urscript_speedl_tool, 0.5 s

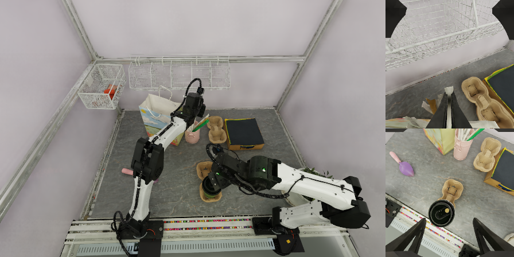R 110 638 285, -27 83 48, 87 0 49, 87. L 33 642 688, 26 42 87, 93 12 -34, 6. Camera 875, 0 78 63, 100 0 0

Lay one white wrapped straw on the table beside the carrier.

speedl(in_tool([0.011, 0.069, -0.031, -0.01, 0.14, 0.00]), a=5) # right
rq_move(10) # right
speedl(in_tool([0.081, -0.007, -0.052, 0.01, 0.06, -0.01]), a=5) # left
rq_move(240) # left
